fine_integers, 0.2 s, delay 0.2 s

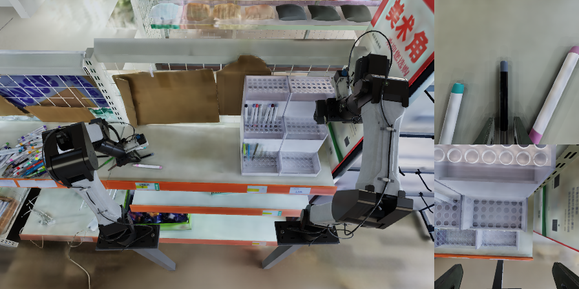R 271 -357 312, 45 -1 -89, -1 -100 0, 92. L 315 327 14, 17 -47 -87, -93 -36 2, 22. Camera -195 -2 888, 54 0 -84, -2 -100 -1
27068,-35655,31201,30486,-132,7296,9220,31533,32696,1441,22871,-15646,5972,2161

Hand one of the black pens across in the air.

27068,-35654,31203,30486,-132,7298,9220,31549,32505,1430,22848,-15658,5949,0
